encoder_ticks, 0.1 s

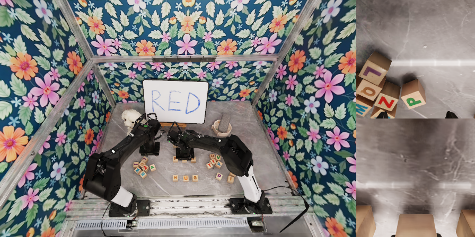R joints 52 124 94 -59 0 53, 249 20 32, -1 0 -100, 0 -100 0, 29. L joints -21 89 66 -66 0 -21, 249 206 104, -2 1 -100, -1 -100 -1, 50. Camera -100 61 875, 62 -1 -79, -2 -100 0
2642,3460,3112,1373,2046,2650,29,1804,3060,2794,1298,2052,1806,50

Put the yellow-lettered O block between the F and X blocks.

2641,3463,3117,1367,2049,2651,46,1804,3060,2794,1298,2052,1806,50
